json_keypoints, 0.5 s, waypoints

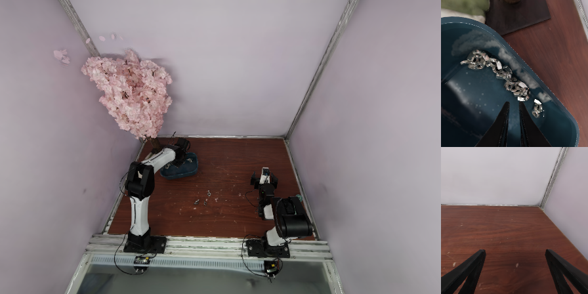R 363 -318 111, 97 -13 -22, -12 -99 7, 93. L 482 220 59, 36 23 -90, 84 -51 21, 17. Camera -101 -86 930, 63 3 -77, 3 -100 -1
{"right": {"points": [246.8, -301.9, 137.7, 369.4, -262.0, 106.6, 356.0, -373.6, 114.9]}, "left": {"points": [437.8, 192.5, 167.5, 496.8, 210.5, 63.0, 466.3, 229.2, 55.3]}}

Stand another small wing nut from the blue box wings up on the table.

{"right": {"points": [246.9, -301.8, 137.9, 369.5, -262.0, 106.9, 356.1, -373.5, 115.2]}, "left": {"points": [440.3, 199.0, 174.3, 501.8, 221.8, 72.2, 471.3, 240.0, 64.3]}}
